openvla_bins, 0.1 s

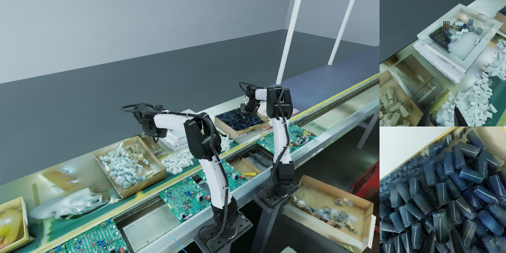R 346 -68 1416, -11 43 89, 99 13 6, 17. L -144 26 1092, 11 13 98, 99 9 -13, 27. Camera 824, 0 -83 -56

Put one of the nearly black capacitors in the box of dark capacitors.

128 128 128 128 128 128 38 128 128 128 128 128 128 75
